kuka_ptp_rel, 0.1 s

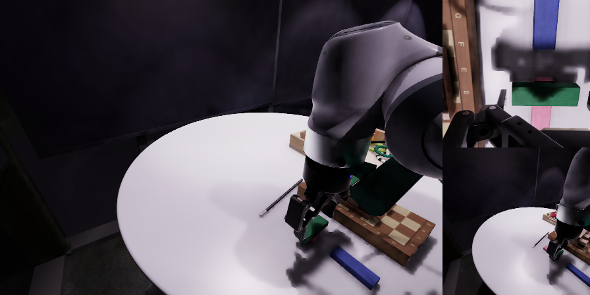R joints 28 12 3 -134 -3 145 31, 439 271 33, -1 0 -100, -10 100 0, 88. Camera 257 557 387, 78 -38 -49, -46 -89 -4

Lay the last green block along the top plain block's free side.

PTP_REL {A1 -0.04, A2 0.39, A3 0.02, A4 -0.12, A5 -0.07, A6 0.49, A7 0.03}
GRIP(87.6)
